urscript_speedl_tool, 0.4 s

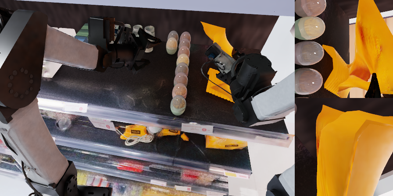R 266 371 505, 12 1 99, 54 -84 -5, 31. L 7 369 524, 82 31 48, 39 -92 -6, 92. Camera 549, -2 76 65, 100 2 0

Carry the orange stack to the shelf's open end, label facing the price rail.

speedl(in_tool([0.001, 0.000, 0.048, -0.38, -0.55, 0.00]), a=5) # right
rq_move(255) # right
speedl(in_tool([-0.002, -0.004, -0.051, -0.08, -0.05, 0.10]), a=5) # left
rq_move(1) # left
